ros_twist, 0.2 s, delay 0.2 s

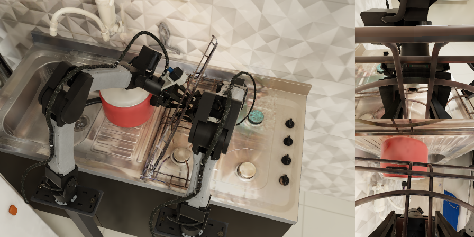R 343 -83 179, 10 91 -39, -100 9 -4, 55. L 339 -103 217, -11 -95 -30, -99 10 4, 33. Camera -329 -245 1112, 55 14 -82, 25 -97 0

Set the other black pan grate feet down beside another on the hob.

right_twist: {linear: {x: -0.003, y: -0.008, z: -0.016}, angular: {x: 0.01, y: -0.01, z: -0.01}}
right_gripper: {position: 0.055}
left_twist: {linear: {x: 0.000, y: 0.000, z: 0.000}, angular: {x: 0.00, y: 0.00, z: 0.00}}
left_gripper: {position: 0.000}
